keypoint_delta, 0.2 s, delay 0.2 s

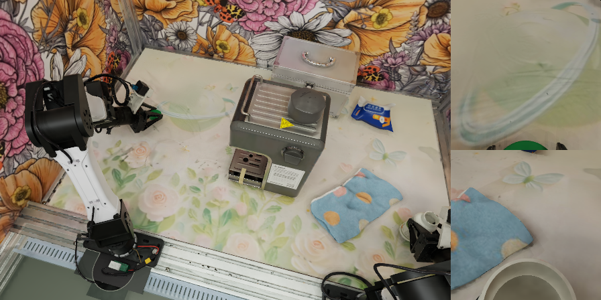R 499 699 229, 3 43 90, 100 0 -4, 51. L -221 733 608, 72 48 50, 58 -4 -81, 40. Camera 771, 1 84 54, 100 -1 0

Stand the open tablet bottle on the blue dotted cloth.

R496516498496488502482489508 L495523501495500508504497496
